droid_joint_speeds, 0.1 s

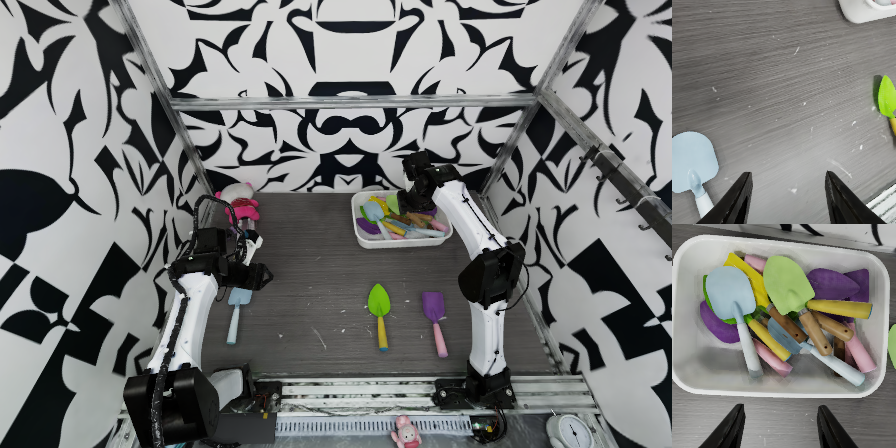R joints 18 123 129 -71 10 9, 491 -180 207, 44 -4 -90, 9 -99 8, 53. L joints 8 68 59 -58 27 17, 269 265 177, 39 -41 -83, -32 -90 29, 55. Camera -118 63 895, 62 -1 -78, -1 -100 0

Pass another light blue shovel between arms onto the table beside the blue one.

[0.45, 0.59, 0.35, -0.10, 0.56, -0.32, 0.52, 0.00, 0.00, 0.00, 0.00, 0.00, 0.00, 0.42]
